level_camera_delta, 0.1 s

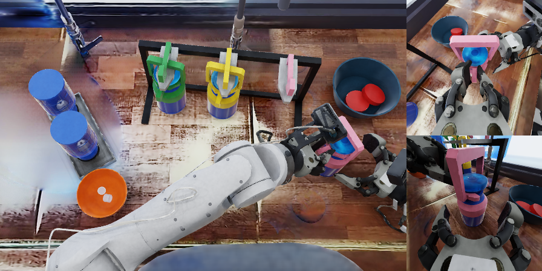R 323 803 289, -76 6 65, 65 0 76, 114. L 262 762 286, 79 49 38, 44 0 -90, 10. Camera 893, 0 92 38, 100 0 0

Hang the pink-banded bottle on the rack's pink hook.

R523507481497500497502 L484477500502489497490
